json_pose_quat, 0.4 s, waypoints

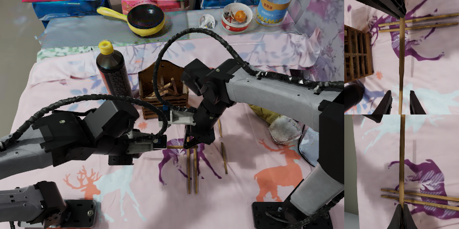R 168 -35 103, -34 40 -85, 93 -1 -37, 5. L 155 89 123, 28 -41 -87, -95 -1 -30, 26. Camera -89 -3 733, 48 1 -87, 1 -100 -1
{"right": {"position": [0.168, -0.035, 0.103], "rotation": [0.270, -0.710, -0.650, -0.010], "gripper": 0.005}, "left": {"position": [0.155, 0.089, 0.123], "rotation": [0.042, 0.666, -0.701, 0.252], "gripper": 0.026}}

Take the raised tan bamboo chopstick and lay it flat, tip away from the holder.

{"right": {"position": [0.167, -0.031, 0.105], "rotation": [0.279, -0.707, -0.650, -0.010], "gripper": 0.000}, "left": {"position": [0.153, 0.090, 0.123], "rotation": [0.042, 0.665, -0.703, 0.249]}}
